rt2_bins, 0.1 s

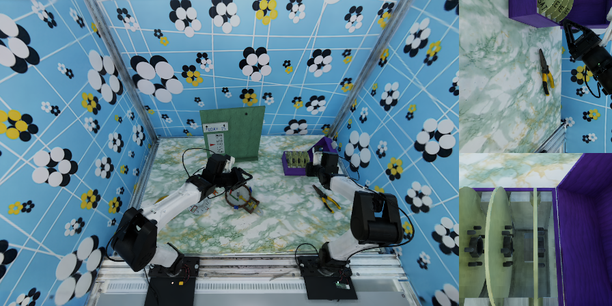R 432 -340 106, 76 -2 -65, -4 -100 0, 19. L 291 3 207, 31 -82 -48, 0 -51 86, 44. Camera -129 66 893, 64 1 -77, 0 -100 -2

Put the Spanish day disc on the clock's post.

0 130 128 127 128 128 128 199 128 128 128 128 128 128 134
